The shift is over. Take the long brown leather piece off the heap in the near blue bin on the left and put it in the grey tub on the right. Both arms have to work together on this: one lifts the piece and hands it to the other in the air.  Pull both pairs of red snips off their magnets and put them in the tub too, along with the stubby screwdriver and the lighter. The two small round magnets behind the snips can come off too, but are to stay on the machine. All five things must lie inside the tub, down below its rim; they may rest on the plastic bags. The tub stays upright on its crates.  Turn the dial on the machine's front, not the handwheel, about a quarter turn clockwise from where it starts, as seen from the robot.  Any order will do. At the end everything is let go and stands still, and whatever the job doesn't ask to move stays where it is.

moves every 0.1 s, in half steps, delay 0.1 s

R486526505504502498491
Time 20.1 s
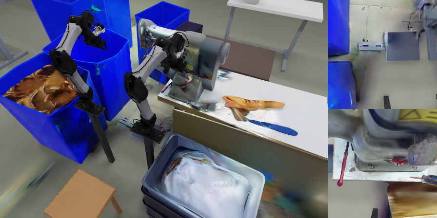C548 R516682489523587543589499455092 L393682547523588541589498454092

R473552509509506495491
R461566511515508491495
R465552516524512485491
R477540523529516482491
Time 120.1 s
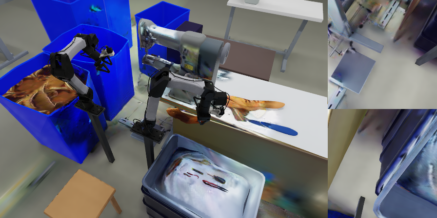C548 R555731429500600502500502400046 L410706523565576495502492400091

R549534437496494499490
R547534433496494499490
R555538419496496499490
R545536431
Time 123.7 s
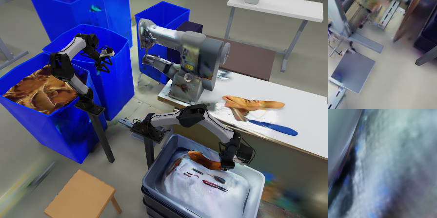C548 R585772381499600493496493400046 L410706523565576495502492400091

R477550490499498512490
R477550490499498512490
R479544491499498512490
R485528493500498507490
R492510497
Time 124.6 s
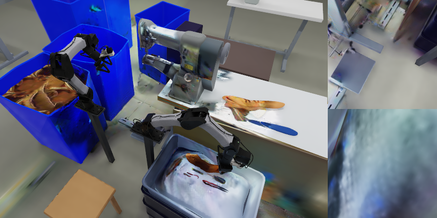C548 R582779380494600492497492400046 L410706523565576495502492400091

R500496503
R502494501
R502494501
R502494501
R502494501
R502494501
R502494501
R503494500
R504494501
R504494501
R504494501
R503494500
R504494501498500499522
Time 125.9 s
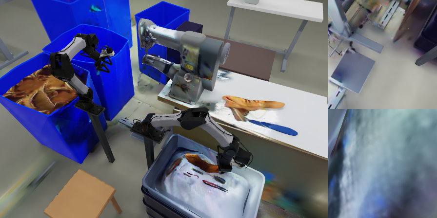C548 R582780380493599492497492400046 L410706523565576495502492400091

R503494500498500499522
R503494500498500499520
R501494498
R501494498
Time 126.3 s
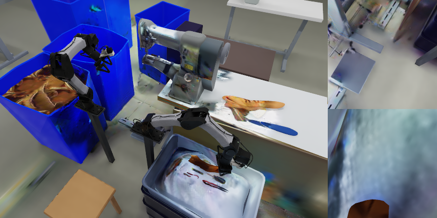C548 R582780380493599492497492400067 L410706523565576495502492400091

R501494498
R496456502
R489418504
R471388511500506493500
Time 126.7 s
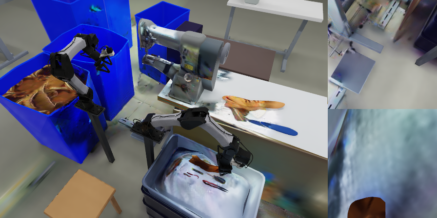C548 R582776380494600492497492400067 L410706523565576495502492400091

R454378517503512487500
R434388527506518482500
R431404528508524476500
R436416524509528472500
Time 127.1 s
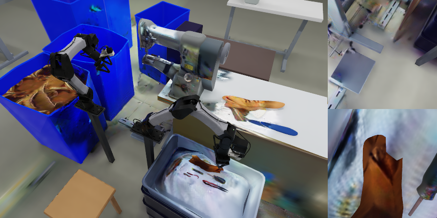C548 R572755384500600491492491401067 L410706523565576495502492400091

R446418521508530466500
R456416522509530462500
R457412523510530460500
R481442515509522469500
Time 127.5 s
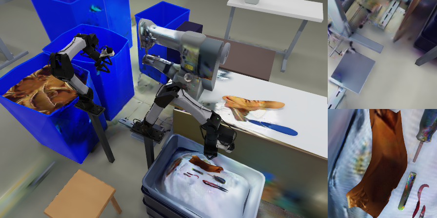C548 R559740388513599492478495403067 L410706523565576495502492400091

R502474507507514480500
R516506502507506490500
R516520502508504496500
R514520501506502495500
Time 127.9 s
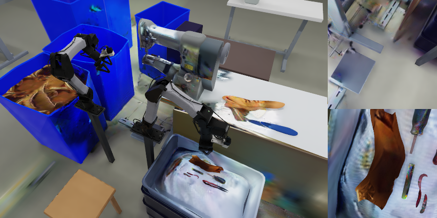C548 R558734388520598492473497404067 L410706523565576495502492400091

R514520501506502495500
R512520501507502498500
R508516499
R504512498
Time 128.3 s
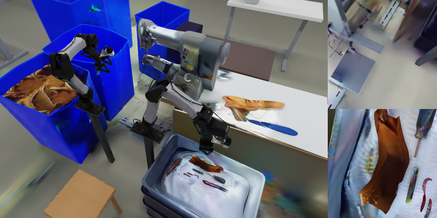C548 R559736389522597494472500404067 L410706523565576495502492400091

R502504497
hold
hold
hold
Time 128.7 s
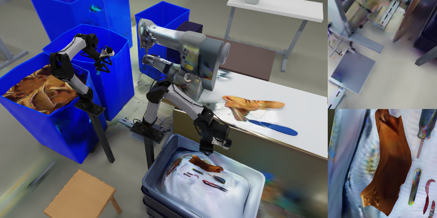C548 R560737389522598495472501404067 L410706523565576495502492400091

hold
hold
hold
hold
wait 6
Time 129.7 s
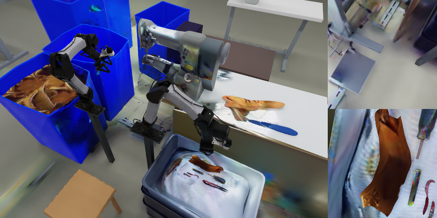C548 R560737388522597495472501404067 L410706523565576495502492400091

done
